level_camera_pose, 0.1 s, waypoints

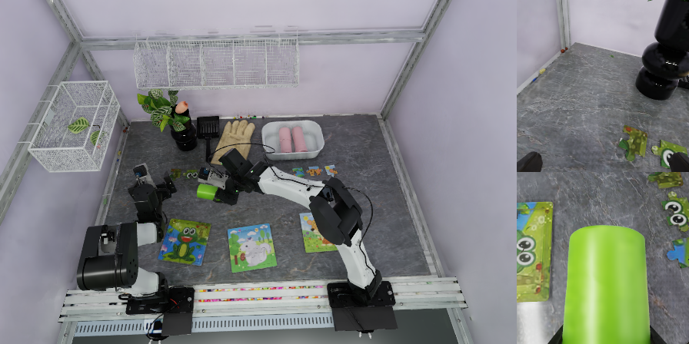R -141 868 460, -63 77 11, 19 1 98, 44. L -365 856 513, -26 30 92, 95 -10 30, 92. Camera 970, 0 85 53, 100 0 0
R465717365437577511519501598044 L409714378474530592595490530092

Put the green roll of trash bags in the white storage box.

R465716365436576512519500598028
